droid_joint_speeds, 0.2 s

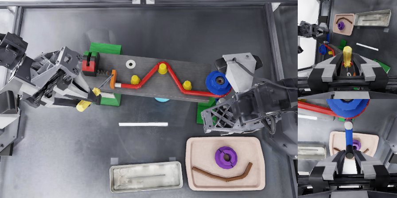R joints 7 -17 31 -1 76 90, -28 -207 178, 1 1 -100, 14 -99 -1, 18. L joints 13 -26 29 -34 49 113, -5 101 293, -27 -70 -66, -19 71 -68, 16. Camera -151 -22 794, 29 1 -96, 0 -100 -1

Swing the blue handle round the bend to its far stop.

[-0.03, 0.25, -0.23, -0.01, -0.01, 0.67, 1.00, -0.47, 0.38, -0.07, 0.44, -0.10, 0.58, 1.00]
